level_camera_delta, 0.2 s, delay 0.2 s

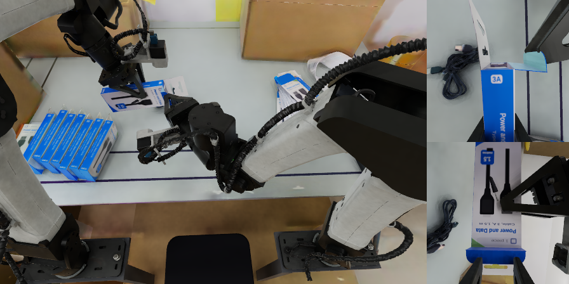R -90 403 369, -56 12 82, -16 -99 4, 32. L -162 401 409, 42 91 -2, 4 -5 -100, 22. Camera 554, 2 83 55, 100 -2 0

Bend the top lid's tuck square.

R497502491499499499499 L500499501501501500497
